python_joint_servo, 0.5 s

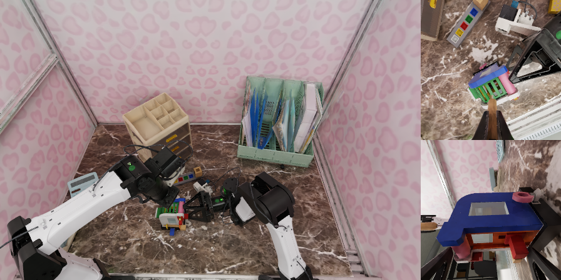R joints 33 127 41 75 -71 81, 235 36 81, -25 97 -6, -1 -6 -100, 95. L joints -44 86 83 -72 -4 -14, 230 92 211, 23 -13 -96, -51 -86 -1, 11. Camera -103 -57 912, 63 2 -77, 1 -100 -1
right.servo_j([0.583, 2.208, 0.719, 1.306, -1.246, 1.413])
right.gripper.move(0.095)
left.servo_j([-0.774, 1.501, 1.455, -1.260, -0.073, -0.242])
left.gripper.move(0.011)

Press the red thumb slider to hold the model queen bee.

right.servo_j([0.607, 2.051, 0.776, 0.787, -1.202, 1.149])
right.gripper.move(0.096)
left.gripper.move(0.000)
